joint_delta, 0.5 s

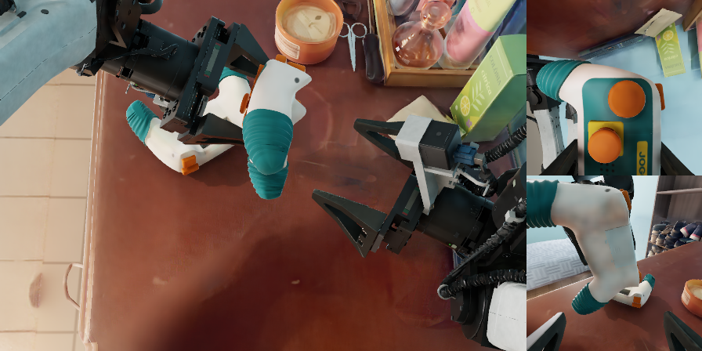R joints -13 83 14 60 -70 -9, 288 -134 151, 53 84 -5, 84 -53 0, 89. L joints -20 113 90 -53 67 -90, 327 -54 185, -23 -90 -38, 91 -33 24, 63. Camera 3 0 703, 44 -8 -89, -4 -100 7

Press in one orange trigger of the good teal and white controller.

R613559547541615522501 L500500500500500500485
